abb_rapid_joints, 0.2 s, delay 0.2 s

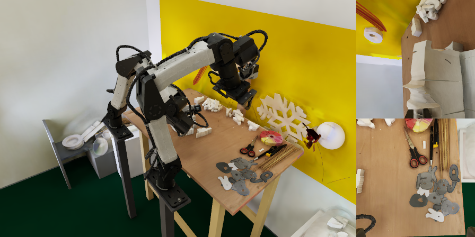R joints -13 78 98 -83 -7 -12, 281 -271 310, 46 2 -89, 2 -100 -1, 94. L joints -64 114 73 -76 -65 -49, 261 39 121, 74 56 -37, -7 -49 -87, 9. Camera -314 -764 740, 47 68 -56, 82 -57 0
T_ROB_R: MoveAbsJ [-12.6,77.9,98.1,-83.2,-7.1,-11.9], vmax, fine, tool0;
T_ROB_R: g_MoveTo 94.0;
T_ROB_L: MoveAbsJ [-64.5,114.3,72.7,-75.5,-65.3,-49.4], vmax, fine, tool0;
T_ROB_L: g_MoveTo 8.6;

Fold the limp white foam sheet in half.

T_ROB_L: MoveAbsJ [-65.8,118.8,75.9,-81.1,-65.9,-52.8], vmax, fine, tool0;
T_ROB_L: g_MoveTo 4.5;
